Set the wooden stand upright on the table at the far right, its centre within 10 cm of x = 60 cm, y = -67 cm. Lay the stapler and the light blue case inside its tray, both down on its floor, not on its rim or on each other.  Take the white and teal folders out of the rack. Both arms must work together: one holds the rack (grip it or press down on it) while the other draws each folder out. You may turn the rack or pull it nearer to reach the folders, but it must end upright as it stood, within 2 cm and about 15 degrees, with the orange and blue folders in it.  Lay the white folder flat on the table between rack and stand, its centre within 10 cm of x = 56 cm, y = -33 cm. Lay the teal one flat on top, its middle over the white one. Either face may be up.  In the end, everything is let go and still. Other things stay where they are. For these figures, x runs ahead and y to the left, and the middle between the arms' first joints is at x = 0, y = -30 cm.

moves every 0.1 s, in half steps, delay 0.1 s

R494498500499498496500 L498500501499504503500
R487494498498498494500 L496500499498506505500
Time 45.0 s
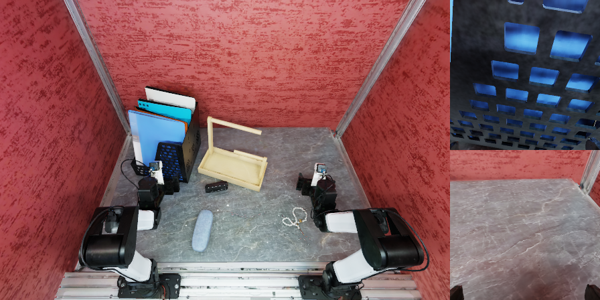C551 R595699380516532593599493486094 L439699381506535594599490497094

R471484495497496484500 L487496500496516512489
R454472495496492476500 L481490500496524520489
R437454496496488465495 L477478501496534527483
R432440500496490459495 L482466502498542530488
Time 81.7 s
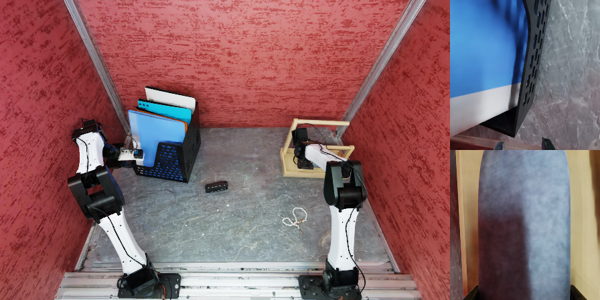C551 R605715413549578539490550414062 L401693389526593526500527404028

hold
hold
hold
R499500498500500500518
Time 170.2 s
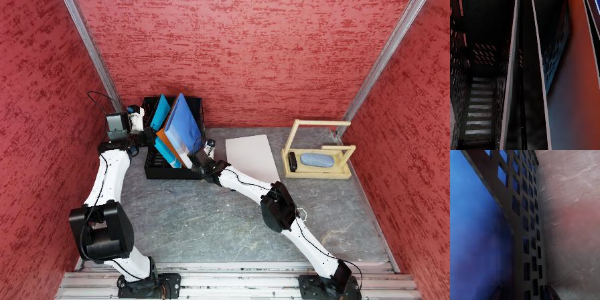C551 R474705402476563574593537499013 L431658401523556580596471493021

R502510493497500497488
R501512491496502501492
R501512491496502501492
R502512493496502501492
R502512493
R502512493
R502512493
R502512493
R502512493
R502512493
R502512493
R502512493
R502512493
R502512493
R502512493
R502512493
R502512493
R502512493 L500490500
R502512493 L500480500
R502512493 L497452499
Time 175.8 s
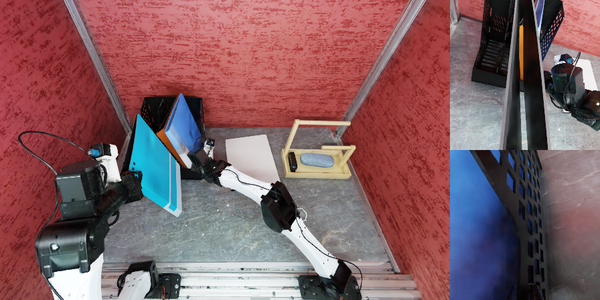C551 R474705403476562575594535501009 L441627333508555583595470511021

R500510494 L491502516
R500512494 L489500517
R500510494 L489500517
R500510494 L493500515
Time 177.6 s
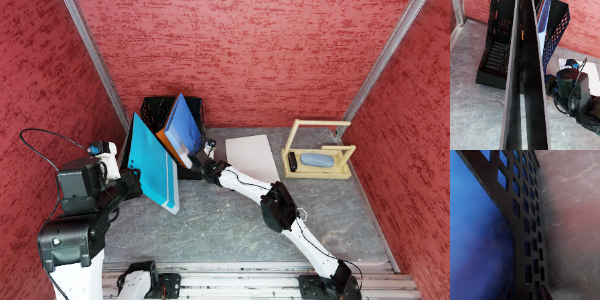C551 R474706402476562575592538498022 L439627335505555583595472513021

R508470480501494491500
R509458470501494491500
R510444456502494489500 L504500501501504502490
R510428448502494489500 L510500499501508504490
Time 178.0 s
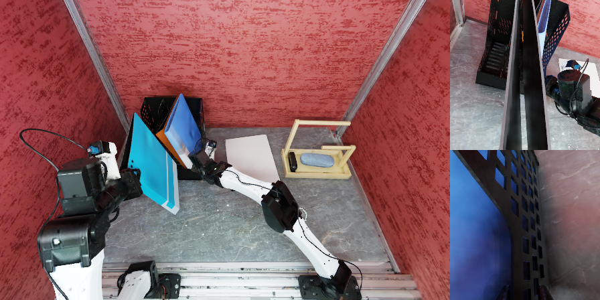C551 R475706401476563574592539497022 L439627335505555583595472513021

R523418445505492490505 L524500496503518508490
R537412447507492489505 L536498494504528511490
R563416461509494490500 L542498492505532513490
R576418476511494490500 L542498494505534515490
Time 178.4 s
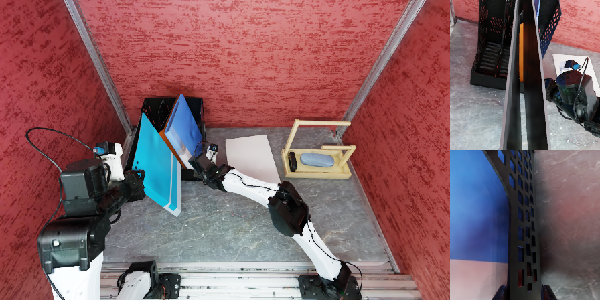C551 R479702389476567570594535498027 L444627334512554583597475502021

R590420490514494491500 L542498494503534516490
R566424502514494493500 L530498496505526513490
R568422513517494494500 L530498496504524511490
R567412517520494497500 L530498496505526513490
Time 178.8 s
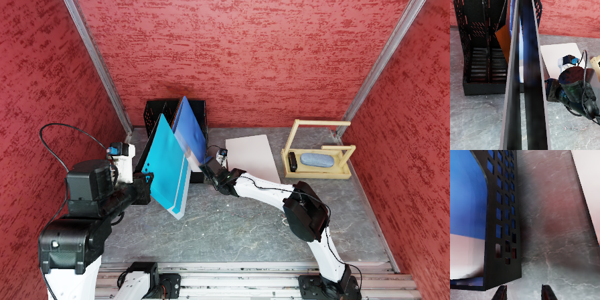C551 R490702383479571567596529499027 L449627333520554581597480489021

R579404509520494497500 L538498493505530515490
R553392520524494502500 L526498495506522511490
R550386523527494505500 L525496498506522511490
R557396518527492504500 L525496498508522512490
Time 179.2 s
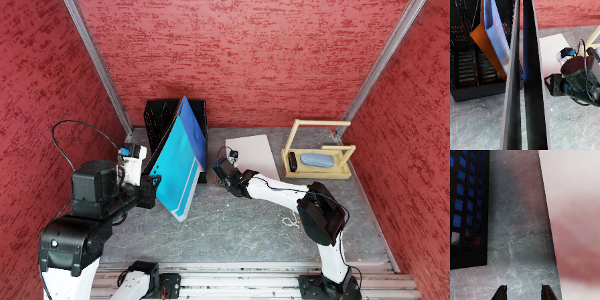C551 R503700379482573566597524500027 L455627332529554579596485475021

R575408510523492499500 L534496495508528512490
R555408519523492500500 L528496497508524510490
R552404522526492502500 L525496498513522506490
R558408516525490500500 L527494497516522503490
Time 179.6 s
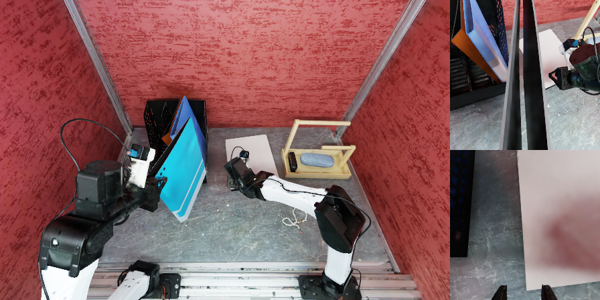C551 R513698376483574565598522501027 L459627331535554577593489465021

R575412508523492499500 L534492495520528502490
R556410517523494500500 L530486496517524500490
R555408517525492500500 L529482498521522499490
R561418511522490497500 L534478499526522495490
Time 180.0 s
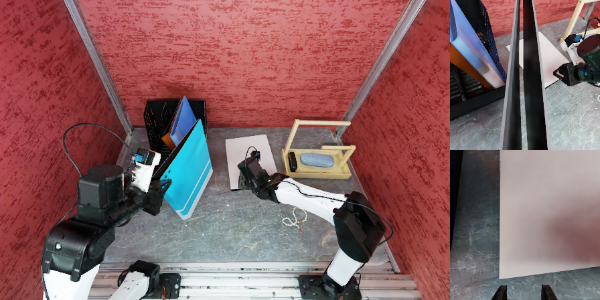C551 R524695374483574565598520503027 L462628330542550576589492456021

R580424504521490493500 L537478498530524494490
R562422515522492497500 L529476498524520496490
R561422511521492495500 L528468503528518495490
R565428505521490493500 L532464506532516495490
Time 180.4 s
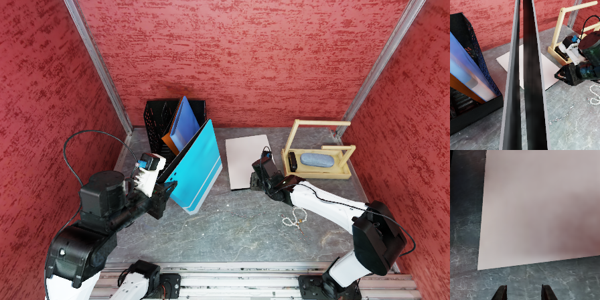C551 R534692371483574565598518504027 L466627329550541576585495447021

R582432497518490490500 L537466504536518494490
R567432504518492492500 L527466504530512496490
R563430506520490491500 L524460509533508497490
R568436500519488489500 L527456510535508496490
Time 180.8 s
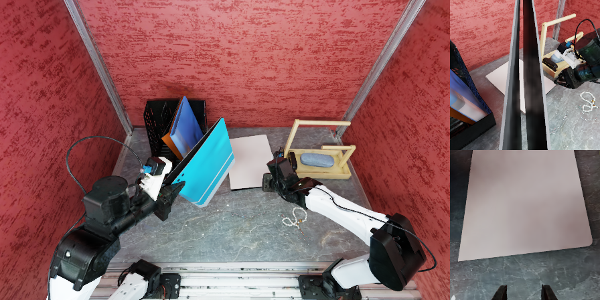C551 R545689369484574565599516505027 L472626328559531575579499439021

R582440493517488488500 L533458510537510498490
R566438502518490492500 L520462510531504498490
R564436501519488489500 L523460511531504498490
R567442498517486488500 L529460509534506499490
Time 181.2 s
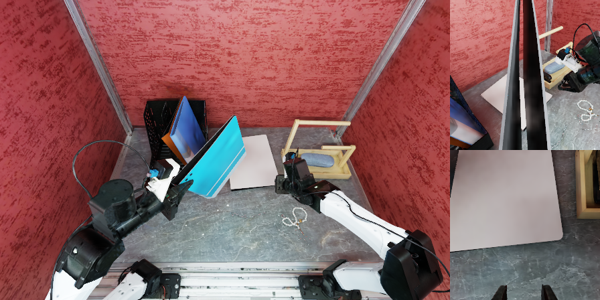C551 R557687366485575565599513507027 L478623328565521573574507433021

R583442490516486486500 L541460507538512500490
R567442498519490487500 L528466507532508500490
R562442496519488487500 L527464510532506500490
R566446494516486486500 L534464512534506501490
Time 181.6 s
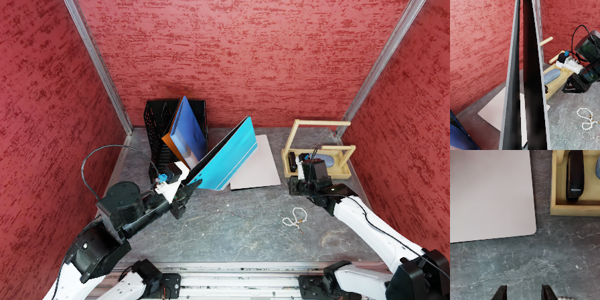C551 R567685363486575565599511508027 L483622328570514570569514429021

R585446490516486484500 L546468510537510502490
R566446496518488485500 L534474512530506502490
R561446492518484485500 L536476519534506505490
R564450490516482484500 L541474522540508505490
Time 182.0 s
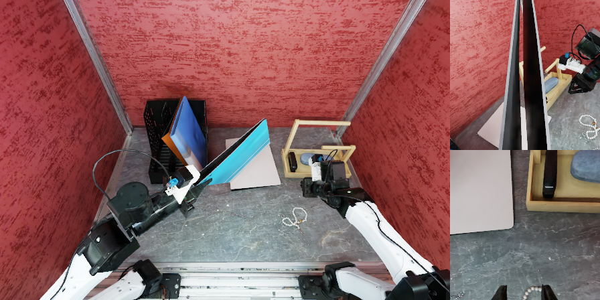C551 R578683360488576564599509508027 L490620329575507566563524426021

R563450493516484484500 L540474518538508506490
R551450495518484483500 L546482522544510510490
R534448499518482485500 L551484525551510512490
R523448505519484487500 L553492530556512517490
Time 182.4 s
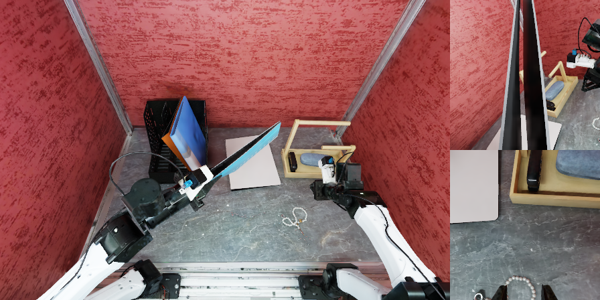C551 R587683357488577562599507510027 L497621332577502564558538428021

R518448509521488487500 L554500534558512520490
R508446512521490487500 L547504539558510522490
R509446514521492488500 L540508541561508523490
R512446515521492488500 L528508545561506523490
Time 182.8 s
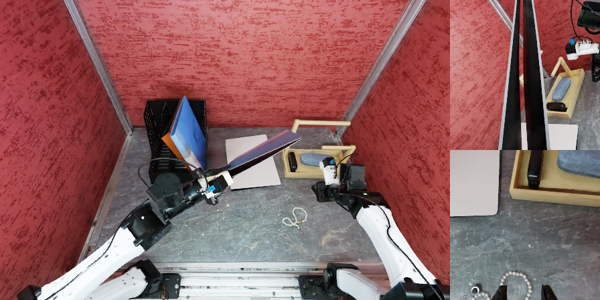C551 R588684356486578561599507513027 L507630340582501558545562435021

R512446517521494488500 L524512551562504525490
R510448516520494491500 L520524552558504527490
R508458516516496492500 L516532554554504528490
R506474513511498494500 L510520541546502522490
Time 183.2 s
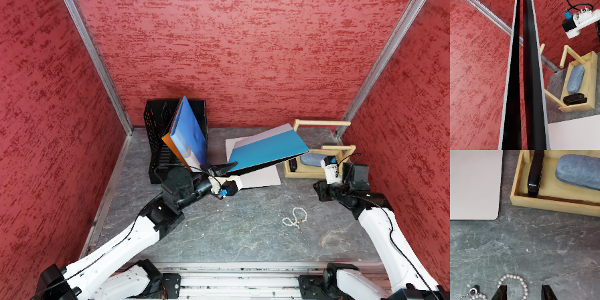C551 R589678357487574566599503516027 L511638348583501556533580450021

R503488509506500498500 L507522540541502522490
R502496506 L506526542541502522490
R502498506 L504532547538500523490
R501498504 L501548552532500525490
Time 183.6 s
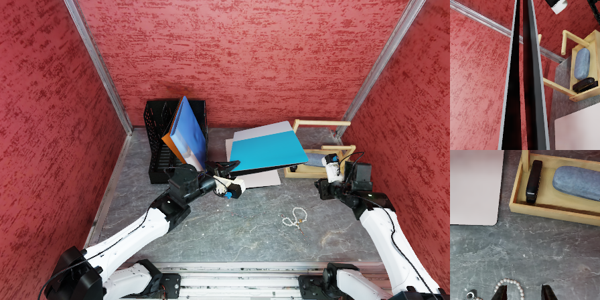C551 R589677358487573567598501518027 L513644354583503556523589461021

L499552551530500526490
L497556554533500527490
L497536539525500519490
L497536539525500519490
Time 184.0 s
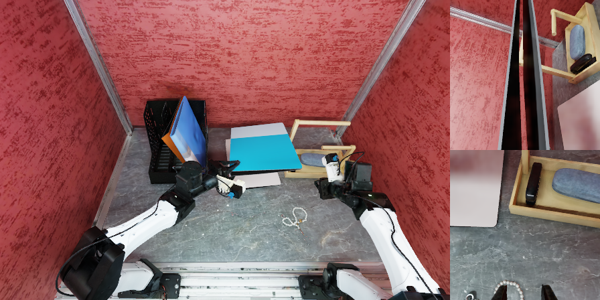C551 R589677358487572568598501518027 L513656362582509557510595470021

L495538542526500521490
L495552553527500524490
L495540540521498518490
L493540541522500520490
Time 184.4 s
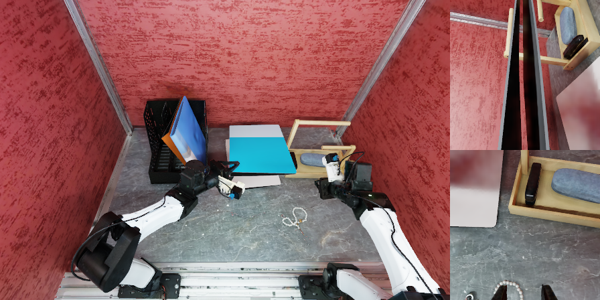C551 R589677358488572568599501517027 L513665368581514557499597477021

L492536543524500519490
L490542550522500522490
L489554555521498524490
L492552556523500524490
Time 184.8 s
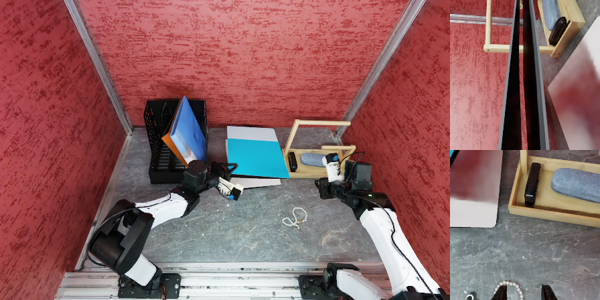C551 R589677358488572568599501517027 L512678373578522559486597482021

L494536555526502521490
L494536557525500519490
L494538555527500518490
L495526546524502513490
